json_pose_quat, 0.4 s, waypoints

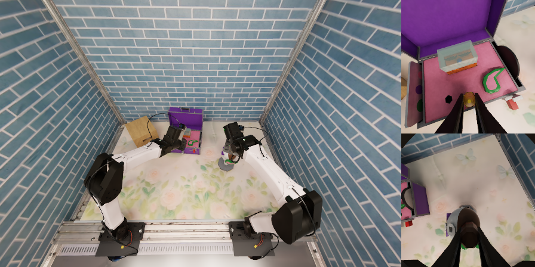R 345 -248 194, 51 -19 -84, -34 -94 0, 28. L 453 46 117, 67 -24 -70, -37 -93 -4, 19. Camera -54 -58 801, 64 -1 -77, -1 -100 1
{"right": {"position": [0.345, -0.248, 0.194], "rotation": [0.049, 0.944, -0.167, 0.281], "gripper": 0.028}, "left": {"position": [0.453, 0.046, 0.117], "rotation": [0.056, 0.903, -0.181, 0.385], "gripper": 0.019}}

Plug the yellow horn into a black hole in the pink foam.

{"right": {"position": [0.344, -0.247, 0.194], "rotation": [0.045, 0.947, -0.166, 0.272], "gripper": 0.018}, "left": {"position": [0.452, 0.043, 0.112], "rotation": [0.053, 0.903, -0.180, 0.385], "gripper": 0.008}}
